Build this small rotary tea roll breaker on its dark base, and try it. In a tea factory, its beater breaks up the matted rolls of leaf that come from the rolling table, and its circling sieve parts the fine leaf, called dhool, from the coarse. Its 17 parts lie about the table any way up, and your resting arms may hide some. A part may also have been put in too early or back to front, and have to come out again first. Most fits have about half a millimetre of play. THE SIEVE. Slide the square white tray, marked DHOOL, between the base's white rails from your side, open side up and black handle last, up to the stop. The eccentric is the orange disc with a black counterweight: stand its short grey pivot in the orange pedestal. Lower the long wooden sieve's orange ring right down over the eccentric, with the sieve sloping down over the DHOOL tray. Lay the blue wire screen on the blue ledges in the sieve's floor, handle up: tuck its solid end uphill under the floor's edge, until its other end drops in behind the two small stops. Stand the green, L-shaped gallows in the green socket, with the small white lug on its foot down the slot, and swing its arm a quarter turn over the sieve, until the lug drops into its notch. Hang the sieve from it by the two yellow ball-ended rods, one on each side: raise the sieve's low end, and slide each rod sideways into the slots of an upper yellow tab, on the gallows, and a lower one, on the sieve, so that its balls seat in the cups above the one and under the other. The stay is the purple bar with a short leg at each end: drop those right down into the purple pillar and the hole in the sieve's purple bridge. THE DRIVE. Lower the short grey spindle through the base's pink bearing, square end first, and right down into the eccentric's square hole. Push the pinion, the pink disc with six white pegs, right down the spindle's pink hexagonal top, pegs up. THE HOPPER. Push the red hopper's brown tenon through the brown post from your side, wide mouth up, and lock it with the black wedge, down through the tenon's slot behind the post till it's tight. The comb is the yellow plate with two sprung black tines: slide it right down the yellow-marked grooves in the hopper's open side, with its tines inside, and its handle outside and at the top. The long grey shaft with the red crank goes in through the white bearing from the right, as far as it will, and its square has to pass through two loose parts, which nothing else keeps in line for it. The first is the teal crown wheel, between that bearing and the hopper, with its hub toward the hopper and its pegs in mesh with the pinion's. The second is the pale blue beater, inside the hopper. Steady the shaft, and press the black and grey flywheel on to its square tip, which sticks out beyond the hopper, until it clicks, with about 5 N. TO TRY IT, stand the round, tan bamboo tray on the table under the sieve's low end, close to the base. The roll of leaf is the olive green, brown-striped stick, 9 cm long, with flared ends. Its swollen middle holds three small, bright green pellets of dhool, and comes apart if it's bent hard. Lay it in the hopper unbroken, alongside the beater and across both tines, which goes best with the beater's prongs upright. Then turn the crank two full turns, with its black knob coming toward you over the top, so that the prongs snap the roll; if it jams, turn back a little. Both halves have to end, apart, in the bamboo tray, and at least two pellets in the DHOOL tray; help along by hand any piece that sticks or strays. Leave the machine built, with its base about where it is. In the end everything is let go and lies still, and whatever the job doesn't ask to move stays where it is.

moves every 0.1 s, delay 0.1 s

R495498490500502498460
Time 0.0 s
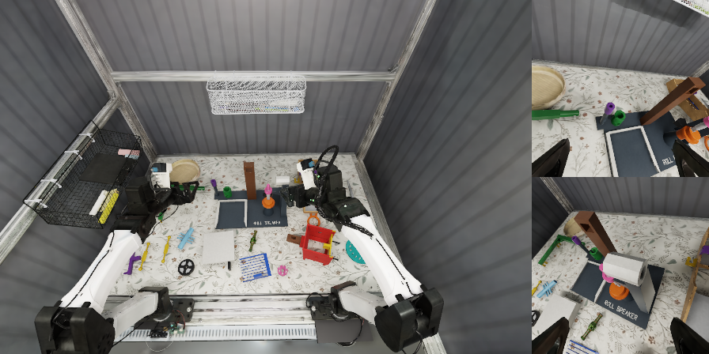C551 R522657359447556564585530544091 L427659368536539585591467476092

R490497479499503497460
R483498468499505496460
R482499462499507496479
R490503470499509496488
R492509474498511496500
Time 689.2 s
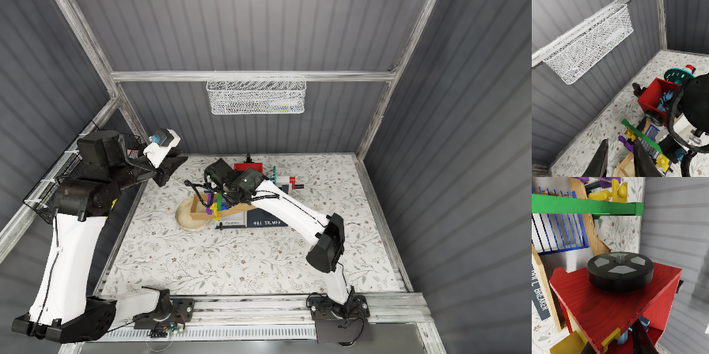C551 R478657366496570571498429570019 L442609355555537575566536434020

R497504501
R498502501
hold
hold
hold
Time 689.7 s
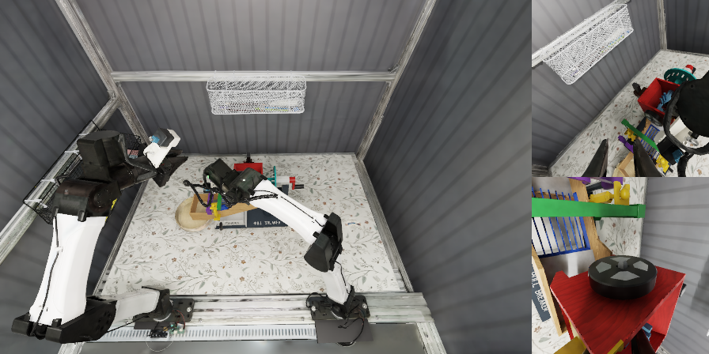C551 R477658367496571571498429571019 L442609355555537575566536434020

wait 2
R501496499502500500500
R501492498505500500500
R501488497507500500500
R502484497510501500500
R502477496514500501500
R502471495517500502500
R503468496519500503500
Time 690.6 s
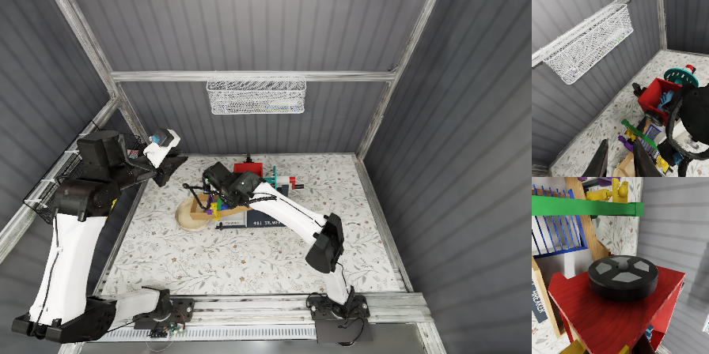C551 R477658366498567574497426567019 L442609355555537575566536434020

R502466498520500503500
R502466499520500503500
R502467499520500502500
R503466488516501502500
R504464476511501503500
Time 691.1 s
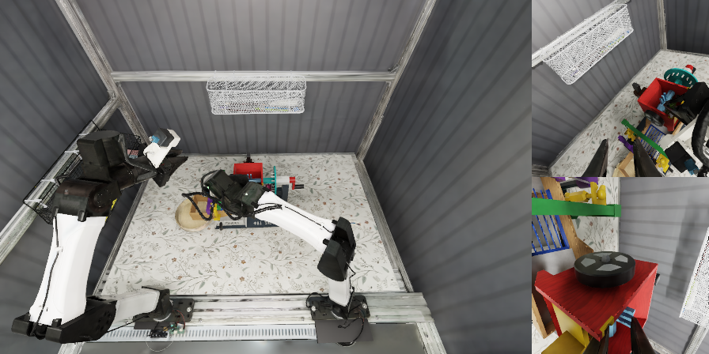C551 R477653365496554584497416553019 L442609355555537575566536434020

R506469470507502508500
R511476469503504512500
R517487474499507518500
R520498477496508521500
R519507479494508524524
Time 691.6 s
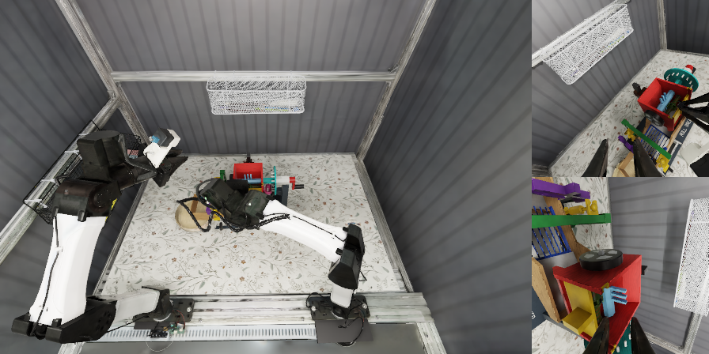C551 R478647356492550586510414550019 L442609355555537575566536434020

R516510478493507527524
R513508478493507530514
R511506479493506532500
R510505481494506533500
R510506482494506533500
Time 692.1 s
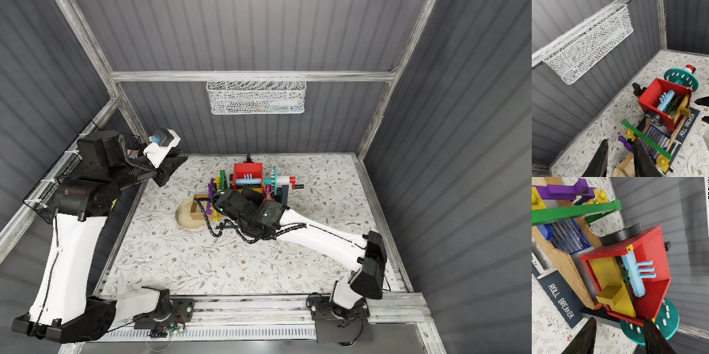C551 R486655348486556582537426557042 L442609355555537575566536434020

R511506485494506533500
R511506487493506533500
R513505489493506533500
R514505491493507533500
R515505493494507533500
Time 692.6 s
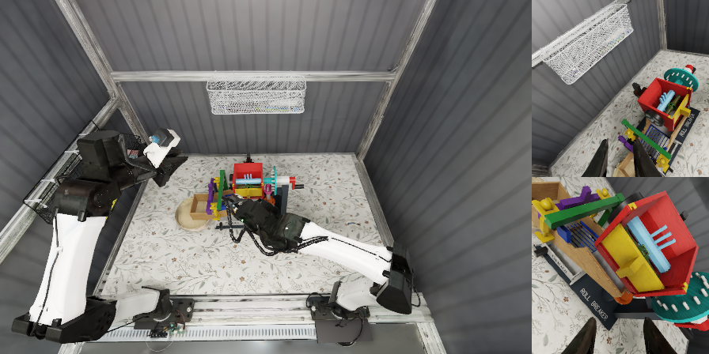C551 R492661343475557578560446559042 L442609355555537575566536434020

R514505494494506533500
R514504496494506533500
R514503497494506533500
R507498498496504525500
R505497499497503523500
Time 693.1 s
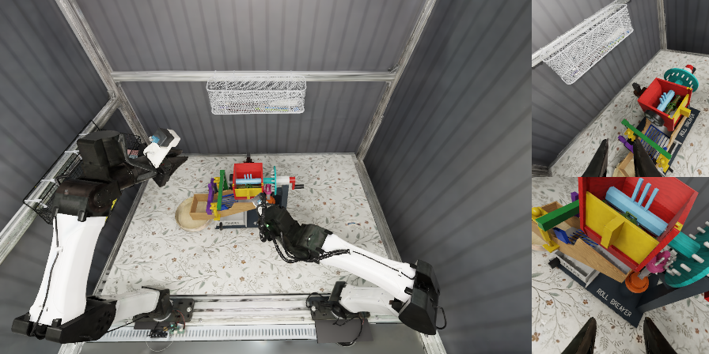C551 R501667341464555576581478555042 L442609355555537575566536434020

R504497499498502522500
R509501499497502521500
R506498499499501516500
R502494500500501515500
R501495500500500514500
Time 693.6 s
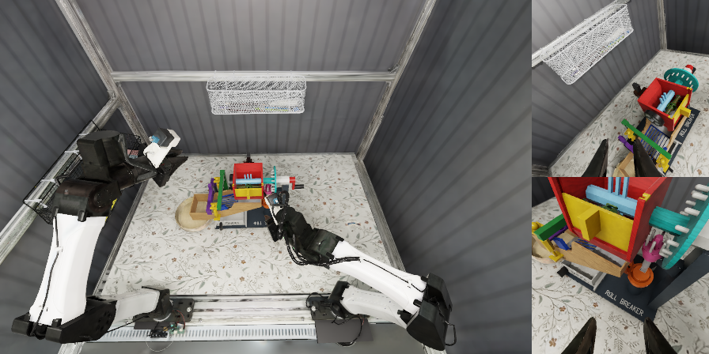C551 R504668341457551574585496552042 L442609355555537575566536434020

R505498500500501513500
R507498500500501513500
R506497500500501513500
R504496500501501512500
R501495500501500510500
